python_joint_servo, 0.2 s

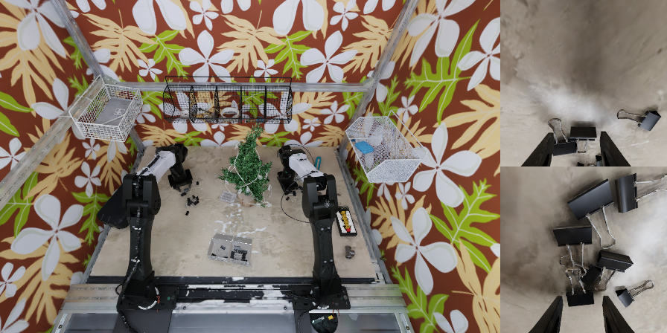R joints 10 136 113 -67 0 84, 453 -226 20, 0 0 -100, -96 -27 0, 38. L joints -4 138 118 -70 0 -29, 463 267 21, -2 0 -100, 39 -92 -1, 40. Camera -116 -51 891, 64 0 -77, 0 -100 0
right.servo_j([0.168, 2.365, 1.970, -1.165, 0.009, 1.464])
right.gripper.move(0.038)
left.servo_j([-0.068, 2.411, 2.053, -1.221, 0.001, -0.511])
left.gripper.move(0.040)

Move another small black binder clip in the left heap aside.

right.servo_j([0.167, 2.380, 1.972, -1.156, 0.003, 1.473])
right.gripper.move(0.039)
left.servo_j([-0.074, 2.413, 2.038, -1.198, 0.001, -0.493])
left.gripper.move(0.041)
